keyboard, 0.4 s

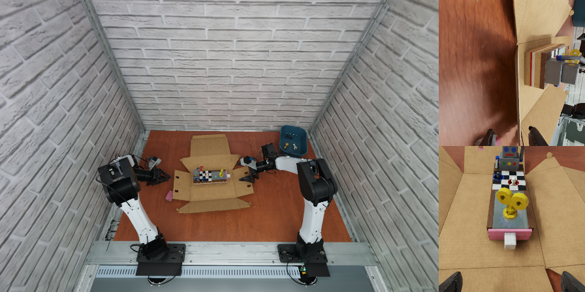R 123 827 494, -88 47 0, -3 -6 100, 88. L -268 835 457, 80 58 17, 58 -81 1, 27. Camera 901, 1 78 63, 100 -1 0

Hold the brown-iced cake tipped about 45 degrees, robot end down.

R> d1 L> a1 f1
